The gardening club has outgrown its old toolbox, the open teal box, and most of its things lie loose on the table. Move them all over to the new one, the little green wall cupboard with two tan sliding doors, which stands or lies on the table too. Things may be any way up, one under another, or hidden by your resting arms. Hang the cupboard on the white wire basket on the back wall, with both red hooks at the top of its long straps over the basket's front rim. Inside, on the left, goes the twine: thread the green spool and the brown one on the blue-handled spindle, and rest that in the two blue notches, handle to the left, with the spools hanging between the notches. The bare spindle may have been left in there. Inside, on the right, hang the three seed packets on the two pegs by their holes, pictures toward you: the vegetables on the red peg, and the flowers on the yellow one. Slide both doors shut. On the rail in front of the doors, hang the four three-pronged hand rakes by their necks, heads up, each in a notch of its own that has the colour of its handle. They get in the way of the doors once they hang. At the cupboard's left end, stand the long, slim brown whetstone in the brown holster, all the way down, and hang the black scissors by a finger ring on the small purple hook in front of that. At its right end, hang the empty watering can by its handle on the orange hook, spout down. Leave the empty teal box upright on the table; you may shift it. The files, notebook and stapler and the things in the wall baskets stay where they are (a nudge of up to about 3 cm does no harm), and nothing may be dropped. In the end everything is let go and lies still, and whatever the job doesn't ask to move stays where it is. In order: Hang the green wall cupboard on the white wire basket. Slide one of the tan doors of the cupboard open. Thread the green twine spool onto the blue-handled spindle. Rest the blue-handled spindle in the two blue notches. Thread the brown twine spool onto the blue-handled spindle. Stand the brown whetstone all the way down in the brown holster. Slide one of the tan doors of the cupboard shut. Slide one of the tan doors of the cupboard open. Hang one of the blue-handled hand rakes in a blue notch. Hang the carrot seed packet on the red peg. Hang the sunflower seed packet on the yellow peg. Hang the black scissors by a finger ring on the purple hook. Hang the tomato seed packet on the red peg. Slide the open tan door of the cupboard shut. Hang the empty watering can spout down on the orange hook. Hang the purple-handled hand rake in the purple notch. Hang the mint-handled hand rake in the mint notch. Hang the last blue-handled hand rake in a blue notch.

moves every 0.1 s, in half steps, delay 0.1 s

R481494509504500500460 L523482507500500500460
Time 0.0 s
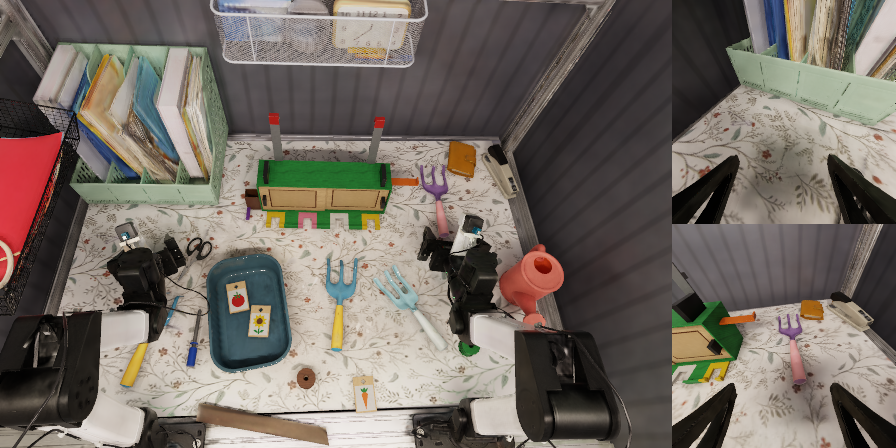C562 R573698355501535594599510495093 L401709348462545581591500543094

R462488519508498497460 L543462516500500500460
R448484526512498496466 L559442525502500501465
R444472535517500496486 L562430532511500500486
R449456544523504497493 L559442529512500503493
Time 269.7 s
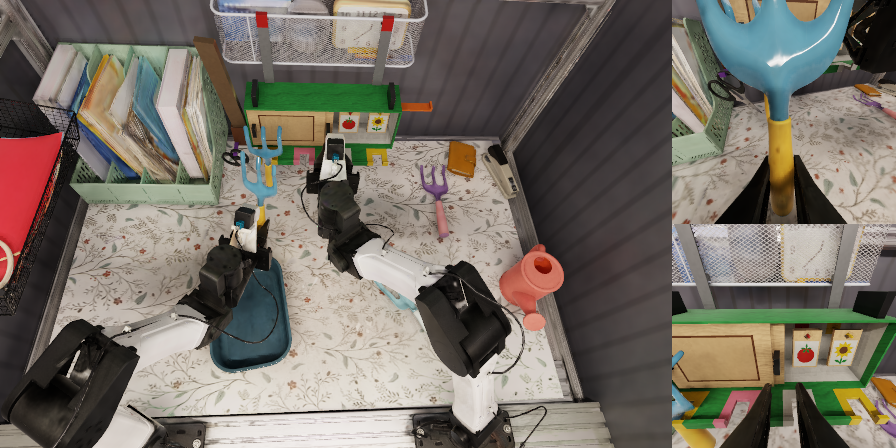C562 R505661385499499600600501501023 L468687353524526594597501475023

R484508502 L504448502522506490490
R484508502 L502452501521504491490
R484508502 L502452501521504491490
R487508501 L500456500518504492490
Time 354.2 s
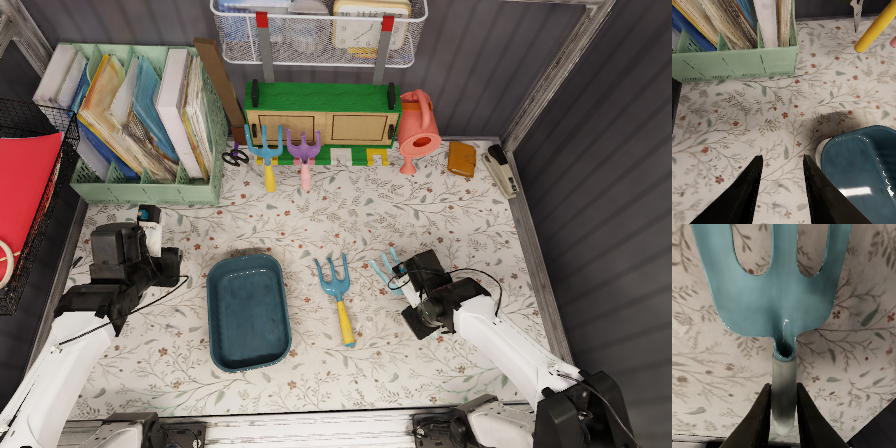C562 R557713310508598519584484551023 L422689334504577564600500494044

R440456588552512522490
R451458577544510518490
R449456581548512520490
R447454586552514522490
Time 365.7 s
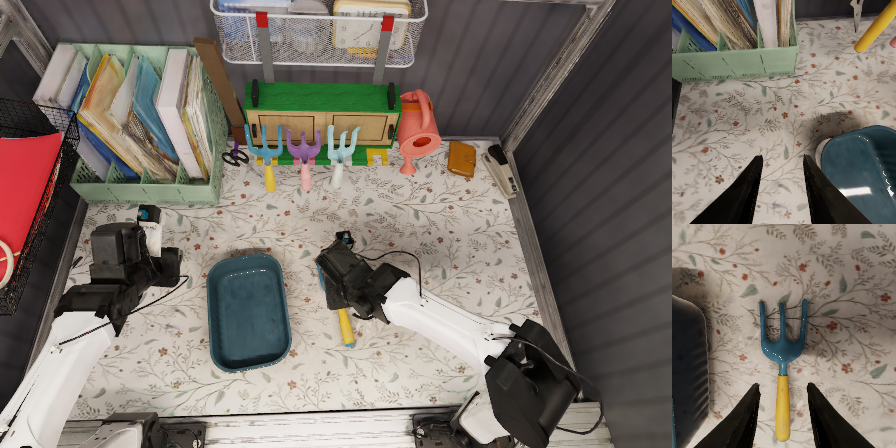C562 R513706321487593534598507520046 L422689334504577564600500494044

R511498442473498497500
R511496448477498497500
R509496452480498496500
R508496456482498497500
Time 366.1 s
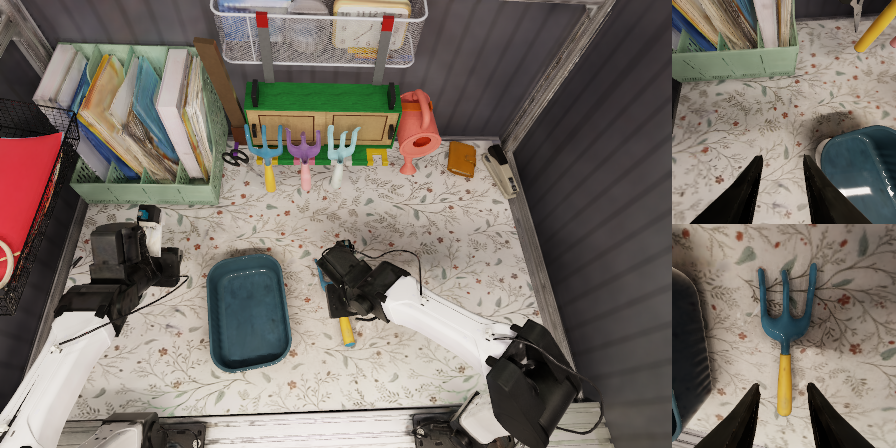C562 R514707315487597522597509521046 L422689334504577564600500494044

R509496458482498497500
R510498461482498497500
R509498463483498495500
R511500463484500496500
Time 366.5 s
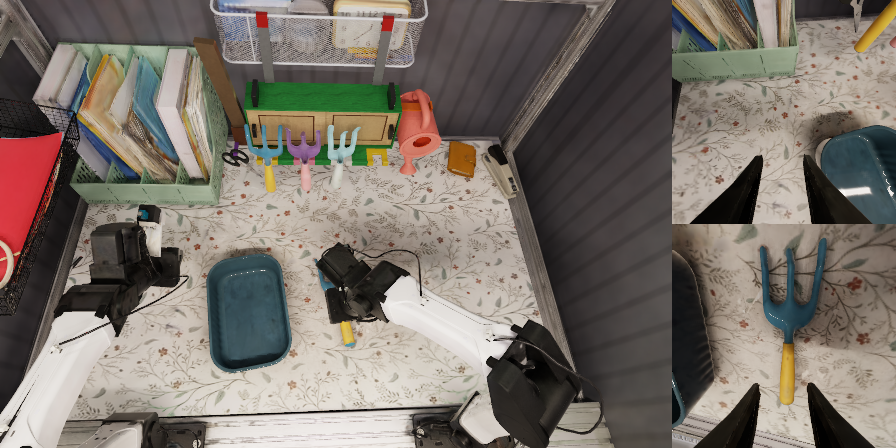C562 R514707312486598516597510522046 L422689334504577564600500494044

R510500470487500495500
R511500474490500494500
R509500478492500494500
R508500480493500495500
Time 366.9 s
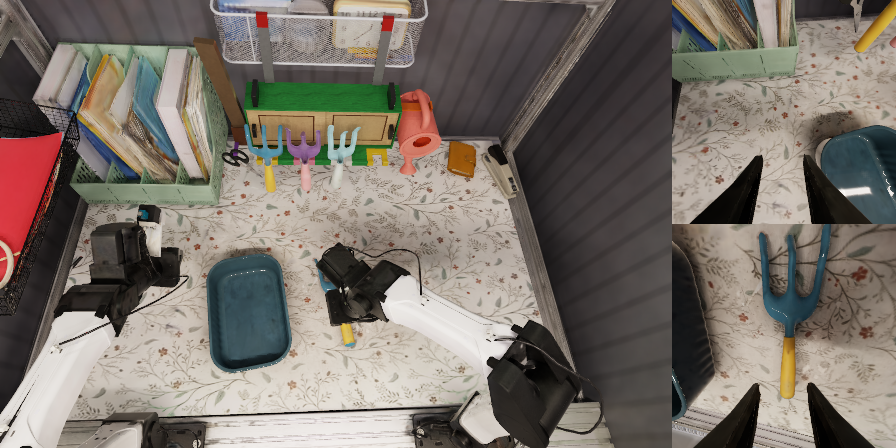C562 R514707310486598512597511521046 L422689334504577564600500494044

R508500482493500495500
R510502482493500495500
R509500484495500496500
R506500490
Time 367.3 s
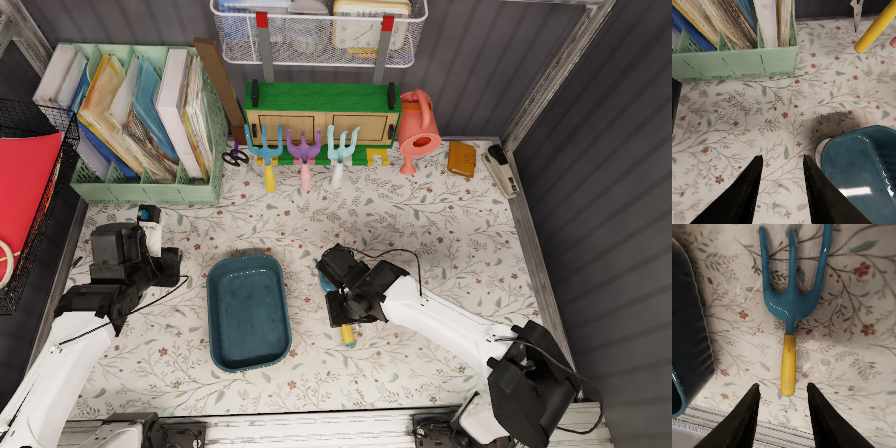C562 R514707309487598511597511522046 L422689334504577564600500494044

R505500493
R503498497
hold
hold
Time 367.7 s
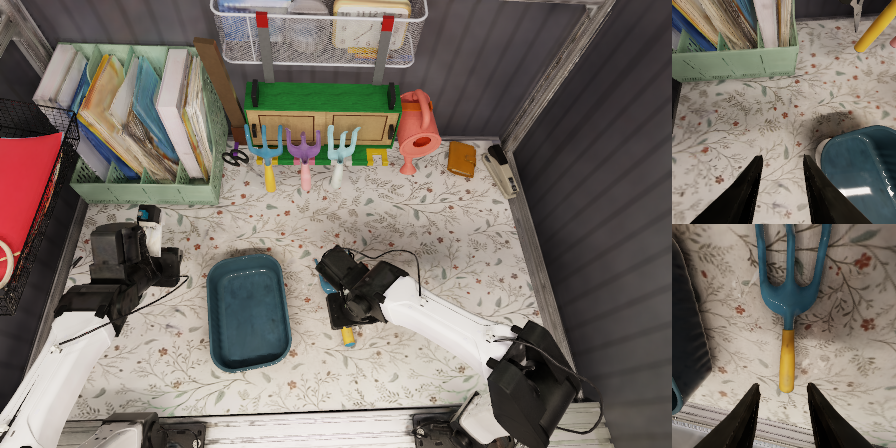C562 R515707308488599509597510521046 L422689334504577564600500494044

hold
R502524496495500496500
R502544494490498492500
R504558491488498488500
R504564491486498486500
R503556493488498486500
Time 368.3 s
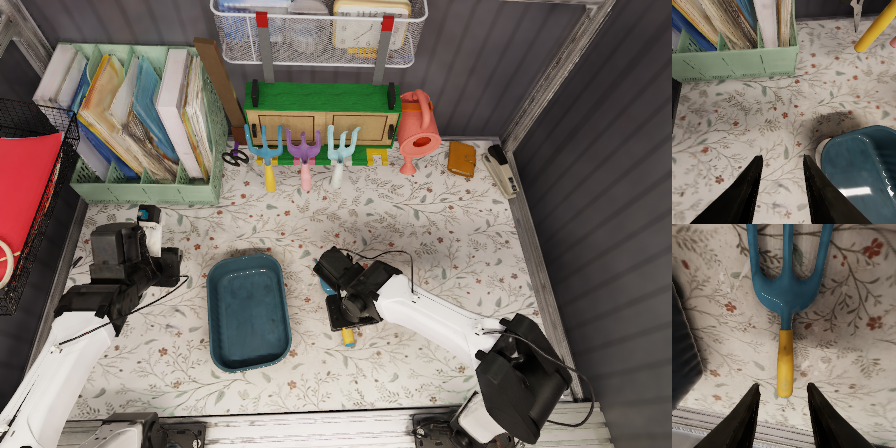C562 R515711307492600505598507521046 L422689334504577564600500494044

R502546496491498490500
R501538498492498492500
R498530499494498493500
R497528501494500493500
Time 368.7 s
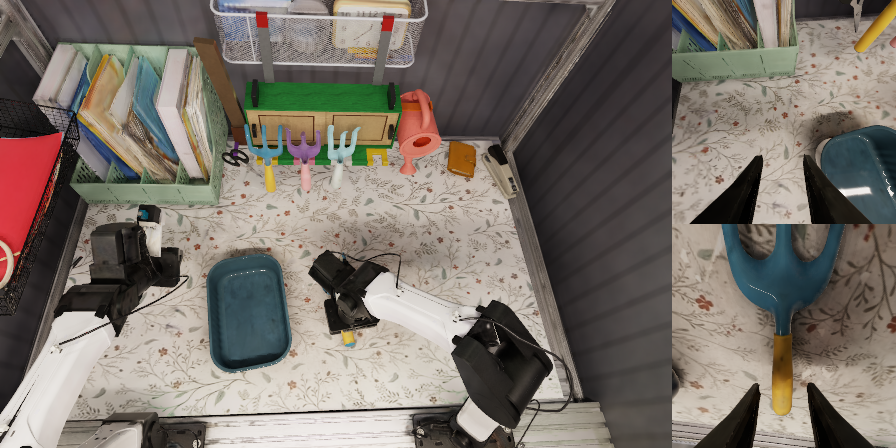C562 R516717306497600500598503521046 L422689334504577564600500494044

R495528502494500493500
R495526502494498493500
R495524502494498493500
R497518501495500496500
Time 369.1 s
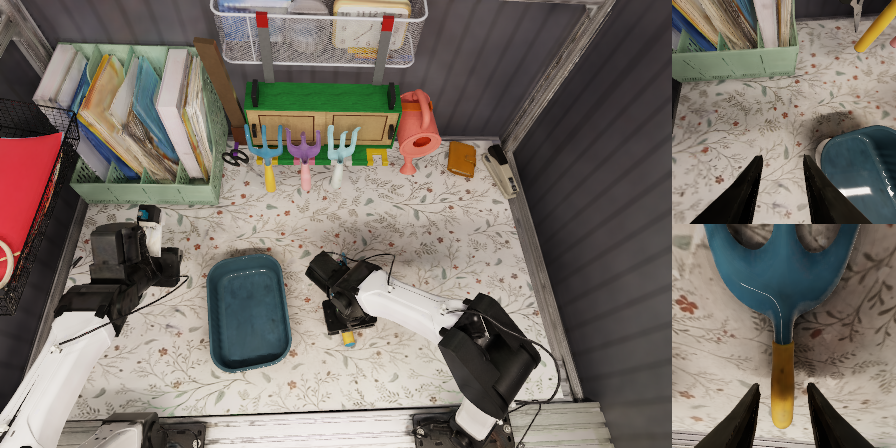C562 R515720306499600498598501521046 L422689334504577564600500494044

R500512500
R501510498
R501508498
R503508499
R503508499
R503508499
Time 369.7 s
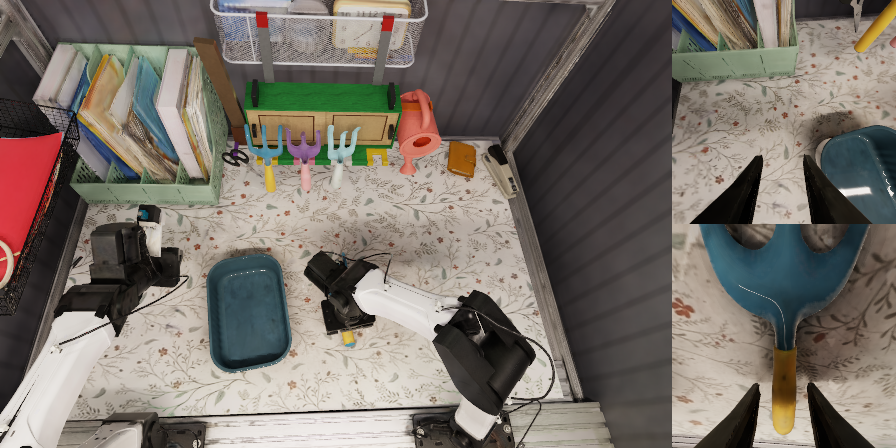C562 R515721306500600497598500521046 L422689334504577564600500494044

R502506501
R500504500
hold
hold
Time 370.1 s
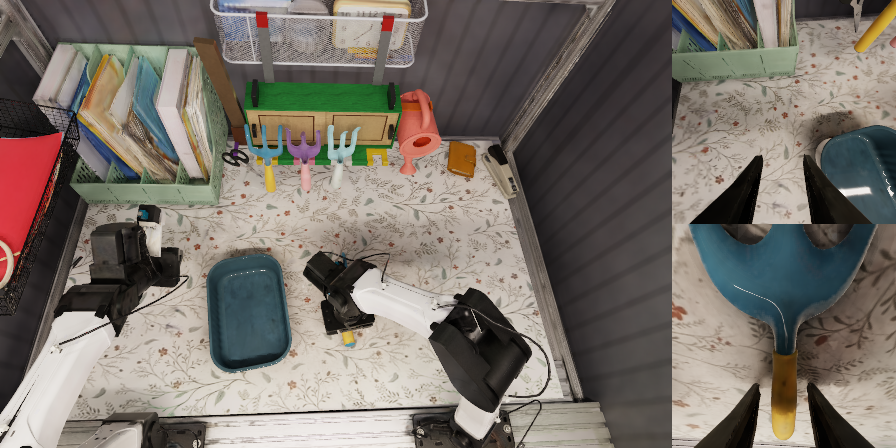C562 R515722306501600496598500521046 L422689334504577564600500494044

hold
R503500499501500498460
R500500500501500498460
R500500500500500500476
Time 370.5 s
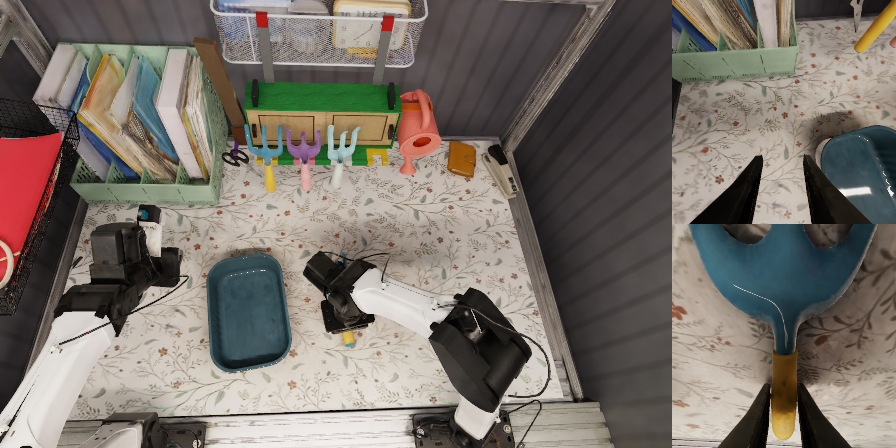C562 R515722306501600496598500521024 L422689334504577564600500494044

R500500500500500500478
R500500500500498500478
R500500500500498500478
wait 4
R501472503502500501490
R502446505
R507434529518502503490
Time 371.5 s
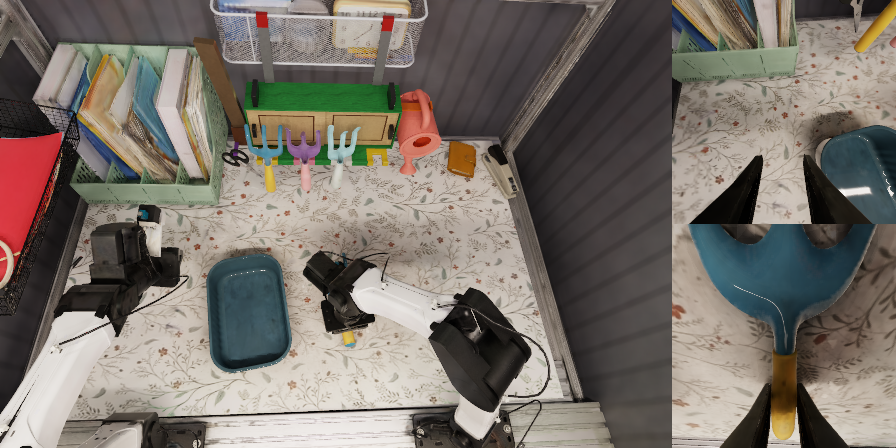C562 R515722306502600496598499521023 L422689334504577564600500494044

R513430551536504506490
R523436570552506506490
R528448583559506505490
R531460591561508504490
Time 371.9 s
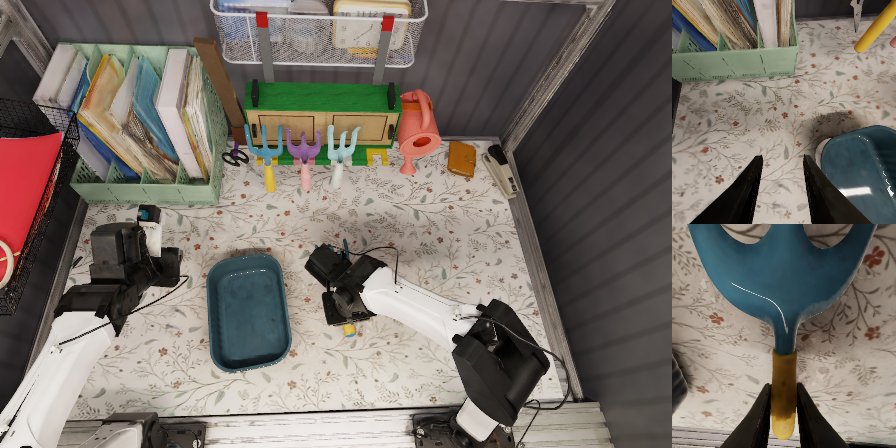C562 R515713311499600509598500521023 L422689334504577564600500494044

R527464596563508505490
R523458601566508508490
R519450605570508509490
R518444607572508510490
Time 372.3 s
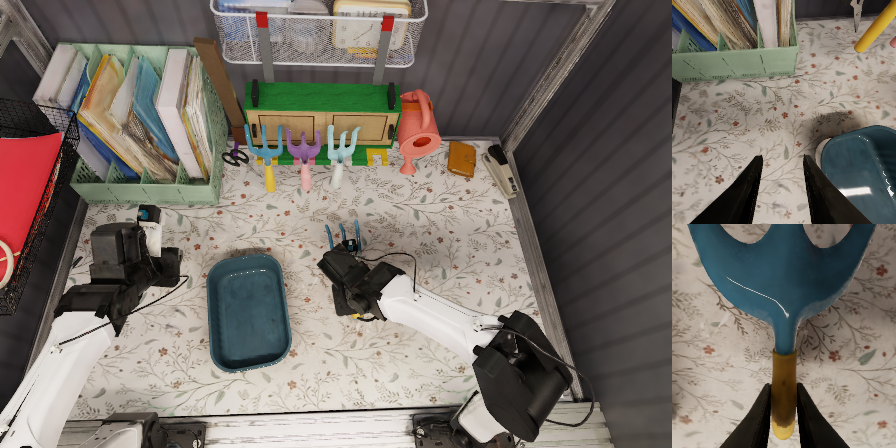C562 R520711321499595531598496518023 L422689334504577564600500494044

R517440609573508511490
R517438609573508511490
R517432611575510512490
R515426610577510513490
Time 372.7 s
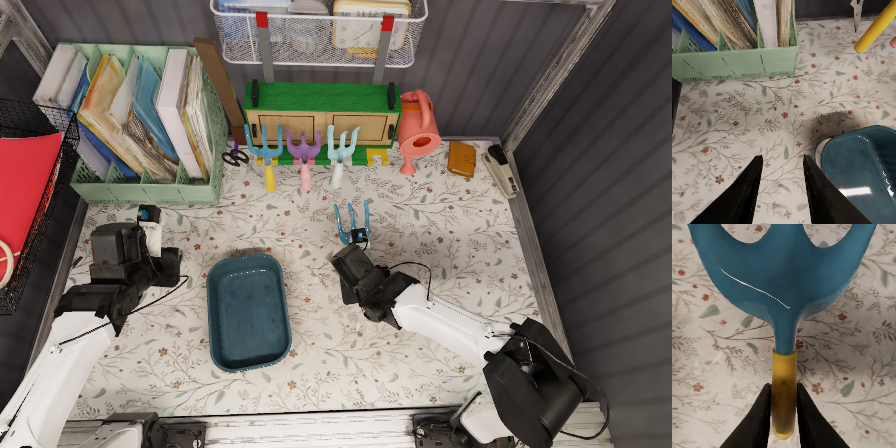C562 R523709332497584555599494515023 L422689334504577564600500494044

R515420610579510513490
R516416608578510515490
R518412607578512515490
R519416605578512515490
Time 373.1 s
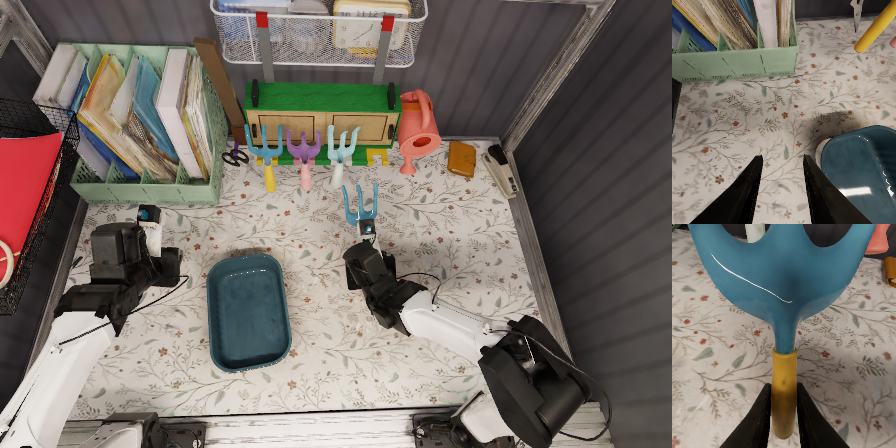C562 R526705344495565576599493512023 L422689334504577564600500494044

R521422600577512513490
R523418596576510514490
R524408592578510515490
R523402590576510516490
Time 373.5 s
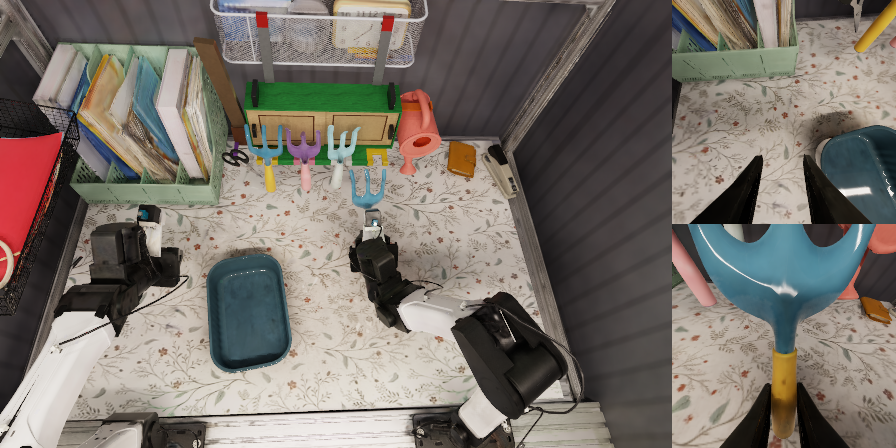C562 R528703358496543590599493508023 L422689334504577564600500494044

R520404582571508517490
R516406572563508515490
R508404553552504515490
R504408543541502515490
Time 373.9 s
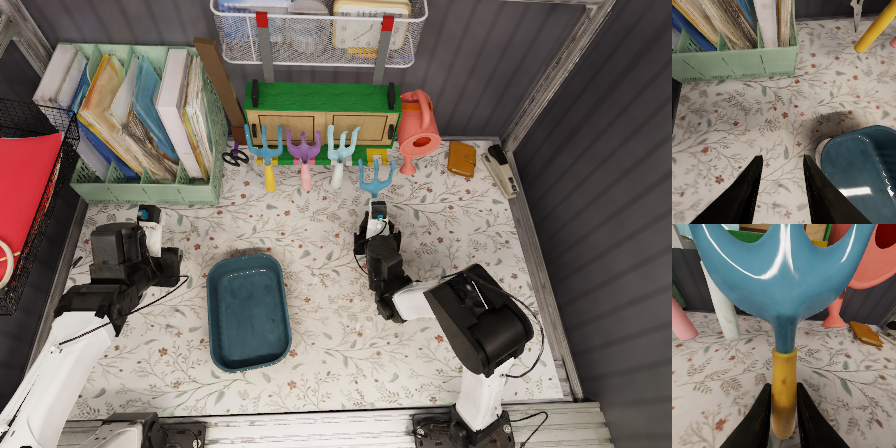C562 R531701369499522597600493503023 L422689334504577564600500494044

R504422538531502513490
R502440538526502511490
R502454531520500508490
R506462526517500507490
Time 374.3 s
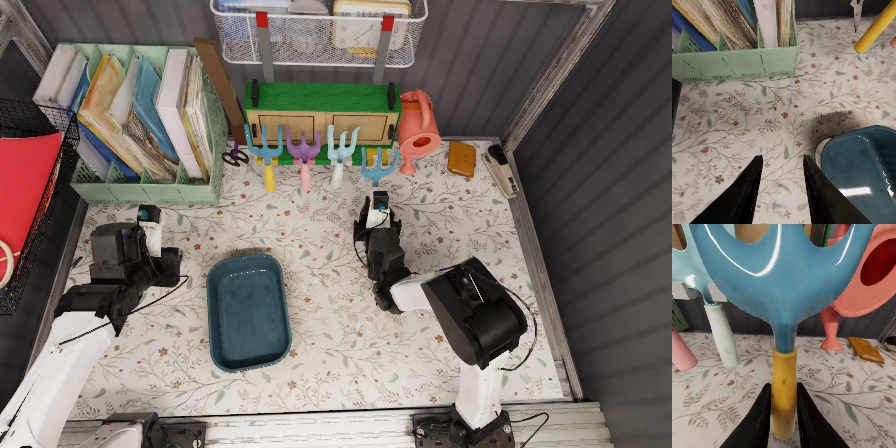C562 R531695374499513599600495502023 L422689334504577564600500494044

R507460525516500509490
R504460526516502509490
R504464526514502508490
R505470519512502507490
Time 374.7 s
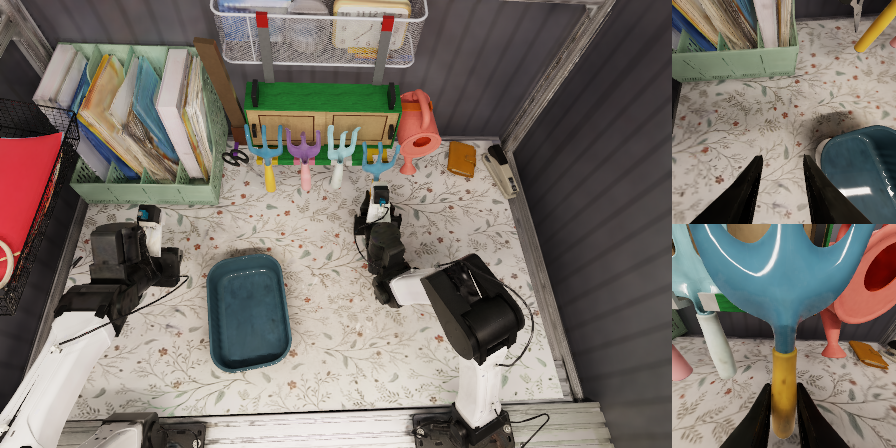C562 R531694378499511599600496502023 L422689334504577564600500494044

R507472514510502506490
R508472508511502505490
R508472508513500505490
R506472507512500507490
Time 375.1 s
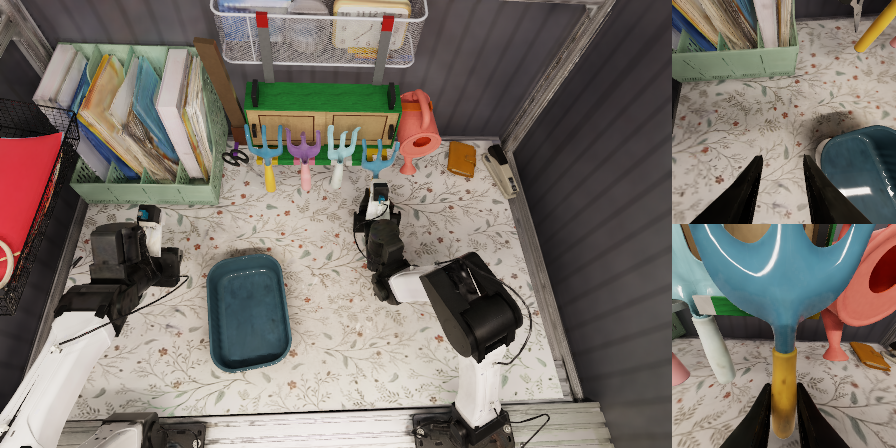C562 R531694379499511599600496502023 L422689334504577564600500494044

R506470507512500507490
R507470505512502507490
R503472503510502506490
R501478503509500504490
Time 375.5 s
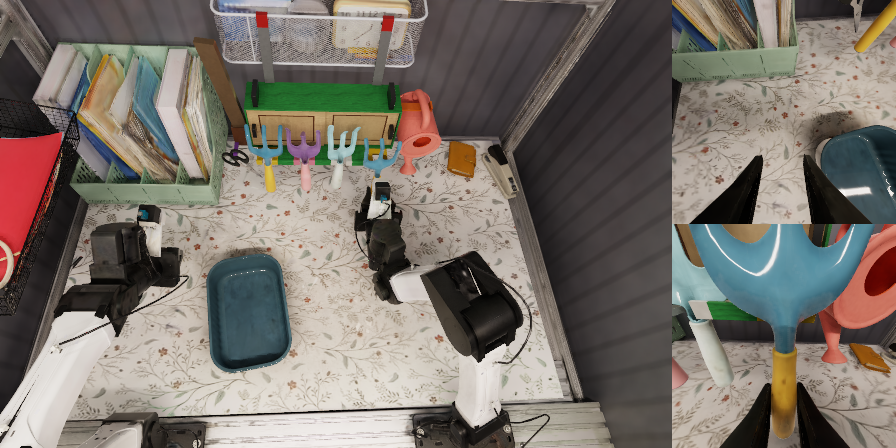C562 R531692380499509600600497502023 L422689334504577564600500494044

R501486503506500502490
R502492501
hold
hold
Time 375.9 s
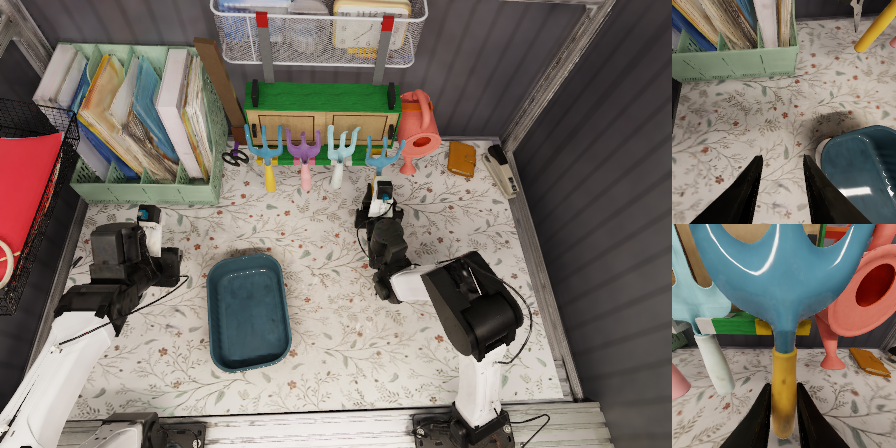C562 R531690380499505600600499501023 L422689334504577564600500494044

hold
R498502504
R498502510
R498502514500502500490
R499508517
R500516515498502499490
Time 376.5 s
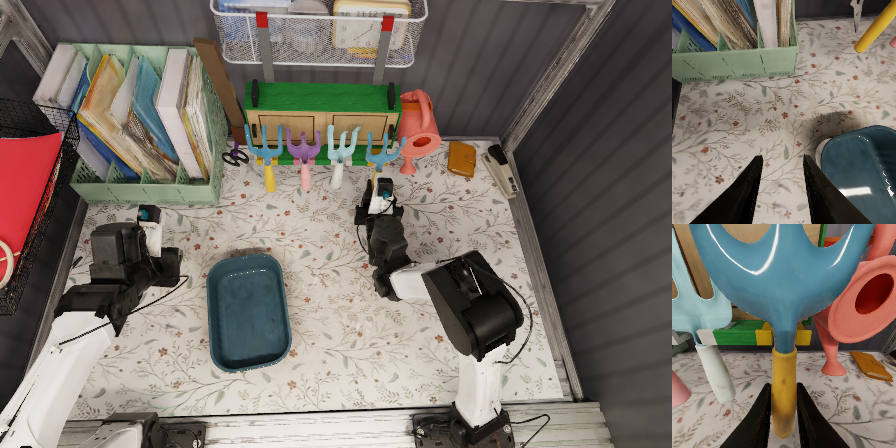C562 R531688382499503600600500501023 L422689334504577564600500494044

R501520513
R501518513
R501512513
R500512515498502499490
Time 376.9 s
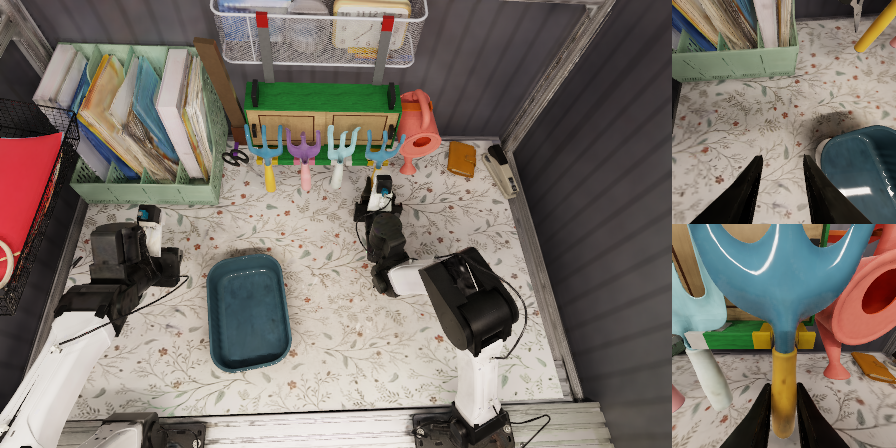C562 R531689384499503600600500501023 L422689334504577564600500494044

R498514514
R499518517498502499490
R499518519
R502518522498502499490
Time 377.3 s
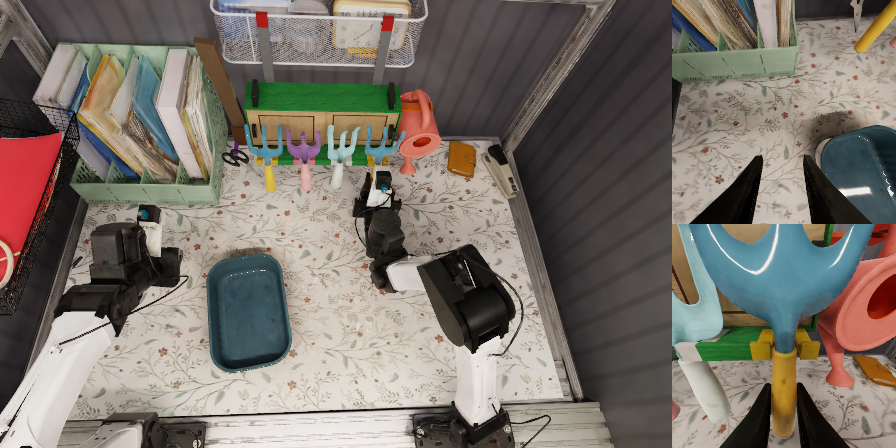C562 R531688386500501600600501500023 L422689334504577564600500494044

R500518522
R500518515498502499490
R499524508
R498528504494500498490
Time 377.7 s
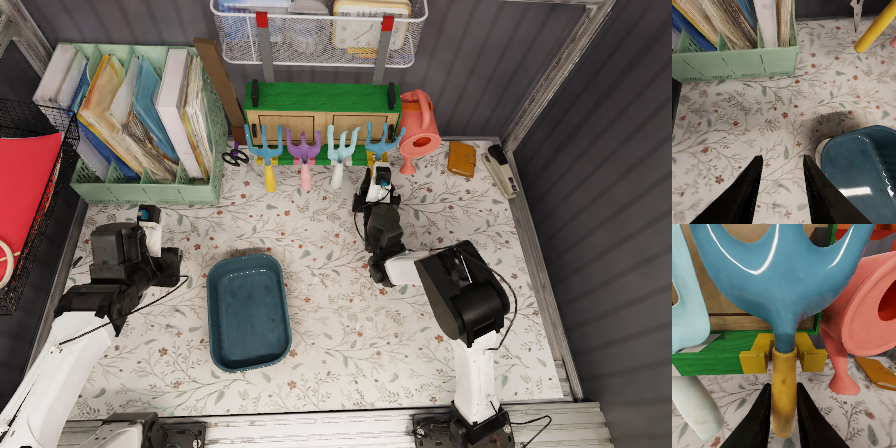C562 R531689390501500600600501499023 L422689334504577564600500494044

R499528502494500498490
R500528500494500498490
R500522500
R500520500
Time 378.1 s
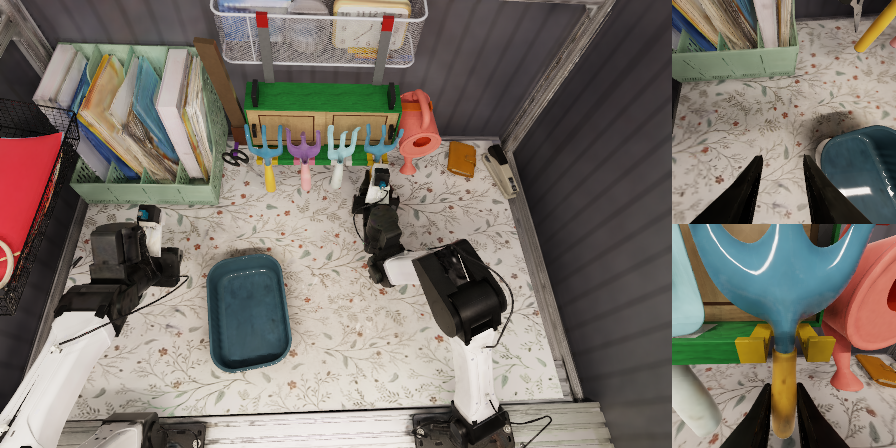C562 R531691390501502600600501499023 L422689334504577564600500494044

R500516500
R500514500
R500514500
R500514500
R500512500
R500510500
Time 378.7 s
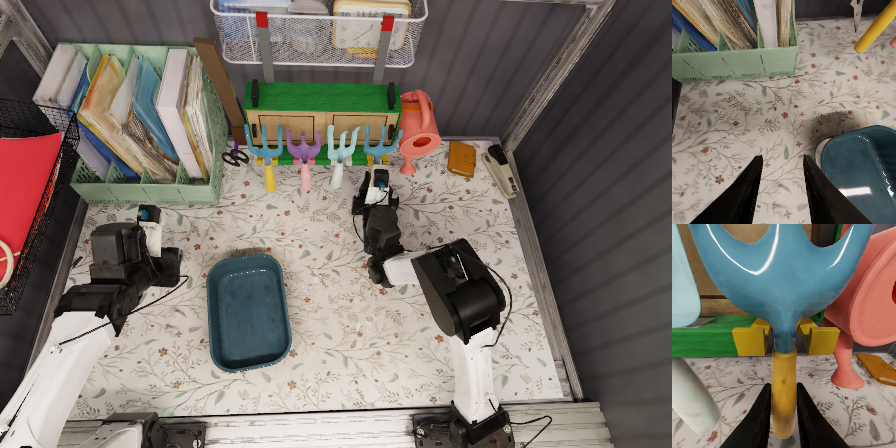C562 R531692390501502600600500499023 L422689334504577564600500494044

R500504500
hold
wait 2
R500500500498500499524
R500500500498500499524
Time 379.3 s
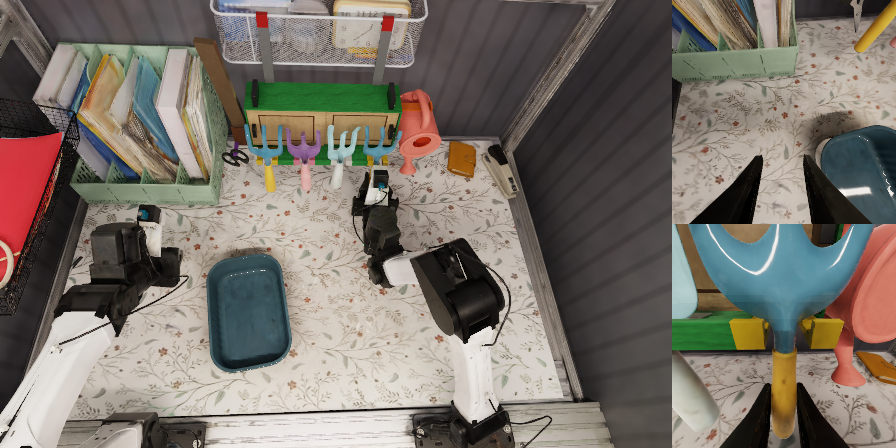C562 R531693390501503600600500499023 L422689334504577564600500494044

R499500497500500500521
hold
R497502486
R497502475
R500504454
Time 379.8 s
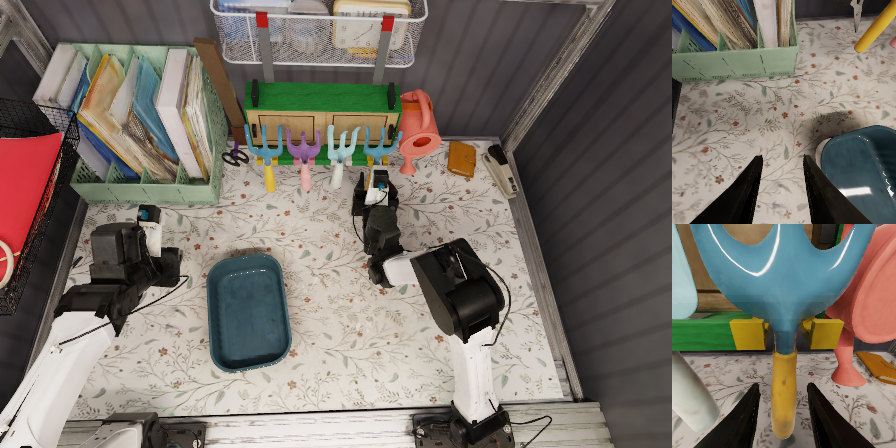C562 R531693390501503600600500499046 L422689334504577564600500494044

R501502435
R498488426
R498468426507502505500
R500424418510492506500
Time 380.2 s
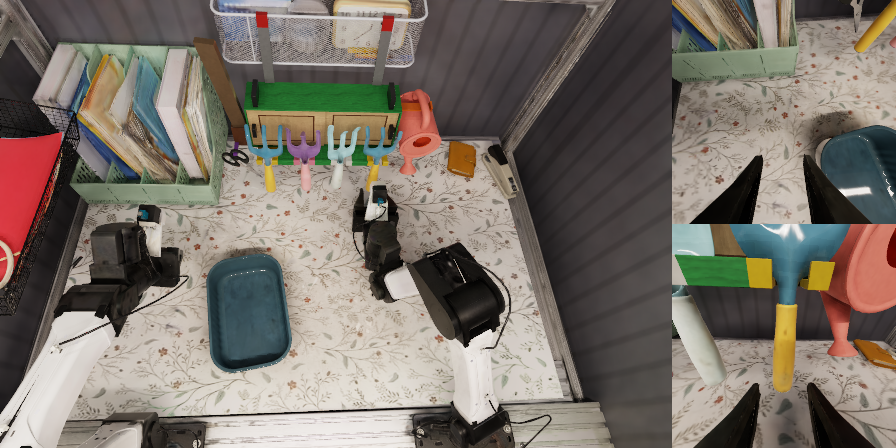C562 R531699381499508600600497501046 L422689334504577564600500494044

R500394407513480505500
R497370399513470505500
R488366400513462505500
R483386400508458501500
